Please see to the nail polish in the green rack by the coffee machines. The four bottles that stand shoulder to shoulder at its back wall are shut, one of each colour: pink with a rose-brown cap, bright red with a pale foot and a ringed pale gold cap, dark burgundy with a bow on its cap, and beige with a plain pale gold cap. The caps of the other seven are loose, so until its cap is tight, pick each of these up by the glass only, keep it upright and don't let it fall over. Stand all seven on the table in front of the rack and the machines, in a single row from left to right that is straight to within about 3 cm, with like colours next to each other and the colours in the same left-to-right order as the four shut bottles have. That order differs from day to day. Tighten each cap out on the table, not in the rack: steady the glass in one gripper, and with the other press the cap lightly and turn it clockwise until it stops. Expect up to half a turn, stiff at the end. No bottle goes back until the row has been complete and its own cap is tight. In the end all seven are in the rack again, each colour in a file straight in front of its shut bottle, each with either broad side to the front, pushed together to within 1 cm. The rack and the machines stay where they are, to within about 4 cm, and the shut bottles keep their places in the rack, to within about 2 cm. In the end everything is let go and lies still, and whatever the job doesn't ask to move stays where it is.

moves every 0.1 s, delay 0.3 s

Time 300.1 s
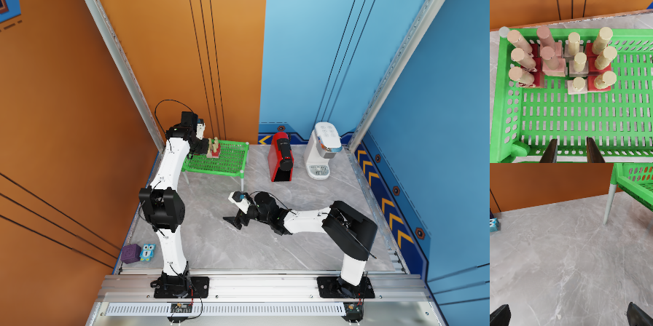C550 R479691350412534533535501594094 L450666410508584553599500485024

hold
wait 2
L505511502
L510522505499500500500
L515535508498500500500
L519540511498500500500
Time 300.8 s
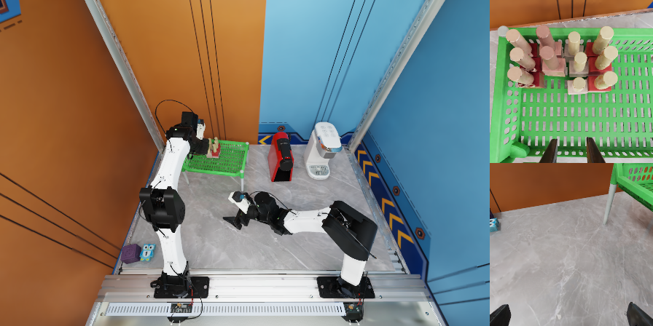C550 R479691350412534533535501594094 L450667410508584553599500485024

L519540514
L515538515
L509531515
L505526515
L504516516503499500500
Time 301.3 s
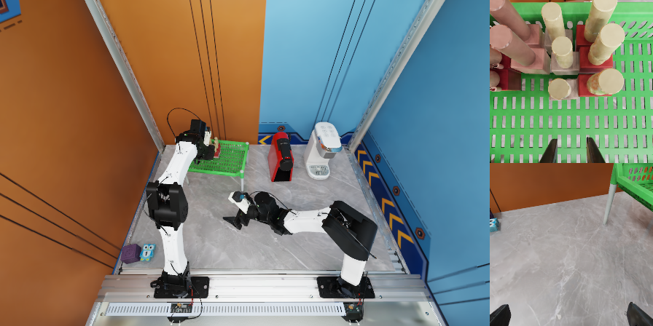C550 R479691350412534533535501594094 L455681412508587548599500484024

L504510515
L504504514
L505497514
L505496514
L505497513
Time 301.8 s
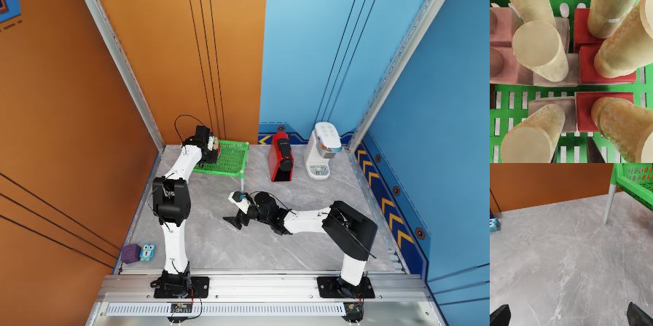C550 R479691350412534533535501594094 L456691416507587548599500485024

L505498508
L504499503
L504498501
L504497501
L504497501
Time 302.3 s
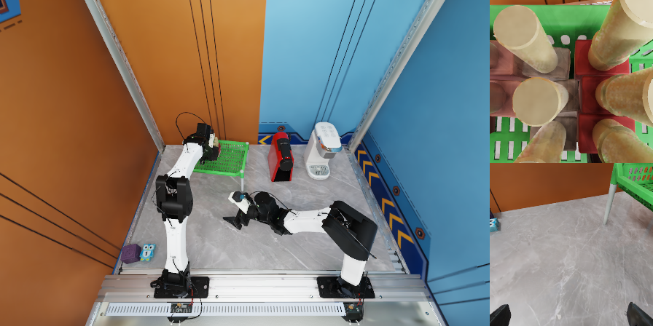C550 R479691350412534533535501594094 L456691420507587549599500485024

L504497501
L503498501
L502498502
L501498502
L500499502
L501499502
L500499502
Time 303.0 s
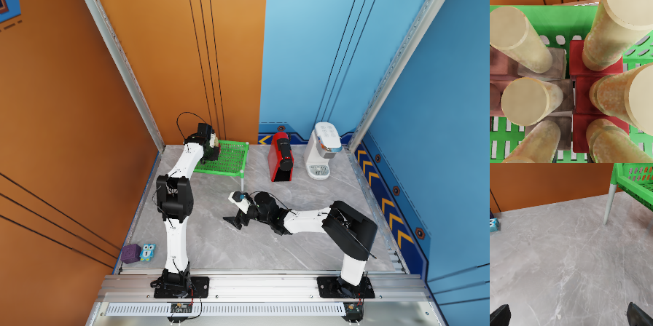C550 R479691350412534533535501594094 L457691420507587549599500485024

L500499502
L500499502
L500499502
L500499502
L500499502
L500499502
L500499502
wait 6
L499497494
L498496487
L497487480500500500506
L496473474500500500506
L494459470499500500515
L492448468499500500512
L486445466498500500536
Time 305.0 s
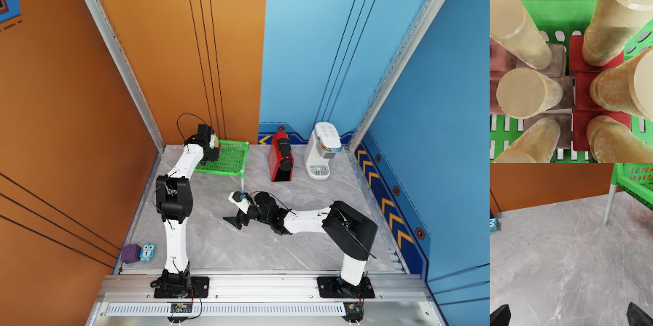C550 R479691350412534533535501594094 L457691420507586551599500485028

L481445466498501500530
L475453466497501500540
L473460465496501500525
L482475469495501500513
L492486472495502500500
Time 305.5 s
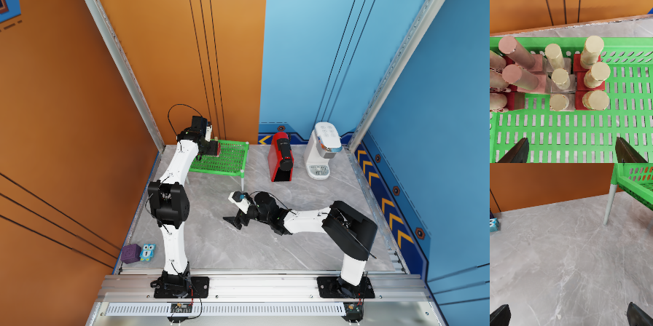C550 R479691350412534533535501594094 L456675417508583555599500486070

L498493475495503500500
L499494478495503500500
L499494478495502500500
L499494478495502500500
L498494482496501500500
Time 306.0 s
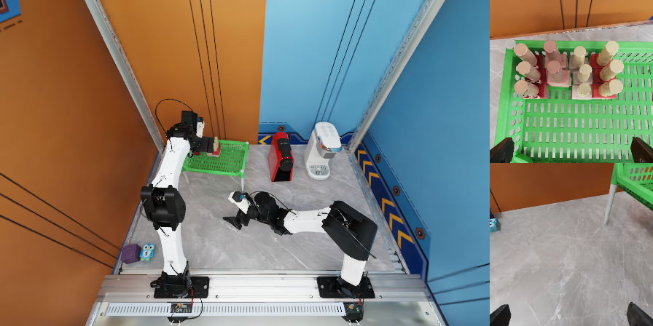C550 R479691350412534533535501594094 L449666414507582557599501487095

L498496487
L498502492
L499506497
L499506500
L500505501
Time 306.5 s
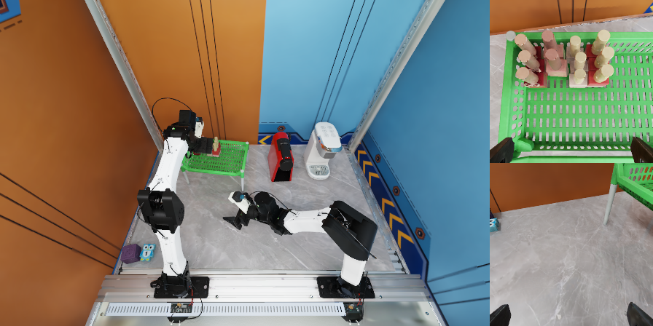C550 R479691350412534533535501594094 L449663409508584554599500485095

L500504502
L500504502
L500503502
L500503502
L500503502
L500503502
L500503502
L500503502
L500503502
L500502502
L500502502
L500502502
L500502502
L500502501
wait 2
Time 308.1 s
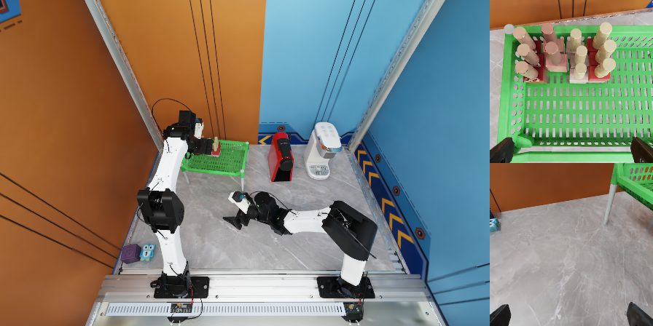C550 R479691350412534533535501594094 L449664408508585553599500485095

hold
hold
hold
hold
hold
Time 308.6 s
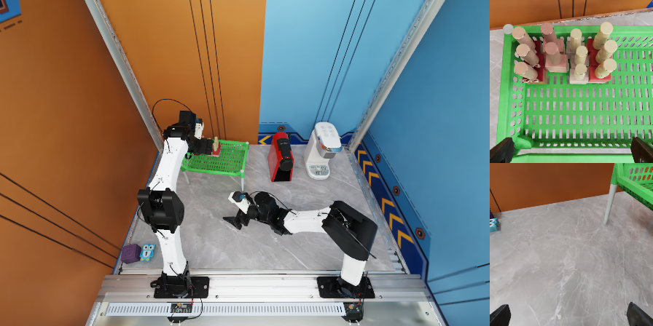C550 R479691350412534533535501594094 L449665408508585553599500485095

hold
hold
hold
hold
hold
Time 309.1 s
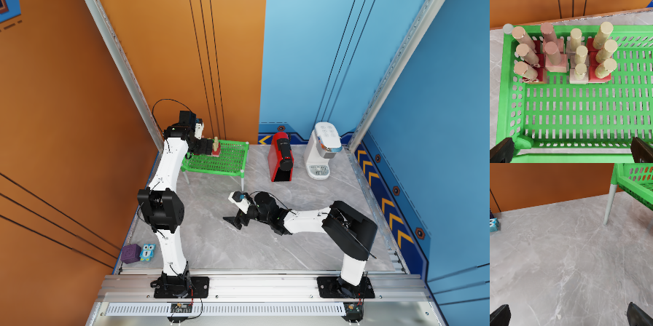C550 R479691350412534533535501594094 L449665408508585553599500485095

hold
hold
hold
hold
hold
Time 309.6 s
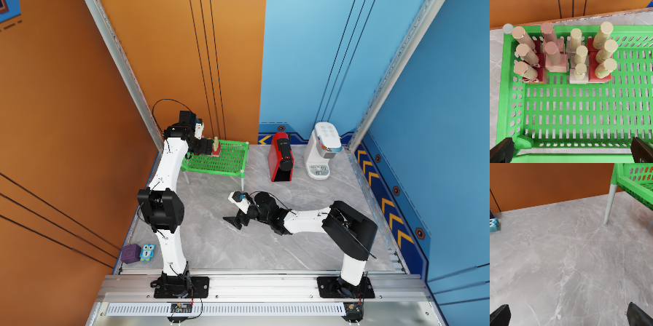C550 R479691350412534533535501594094 L449665408508585553599500485095

done
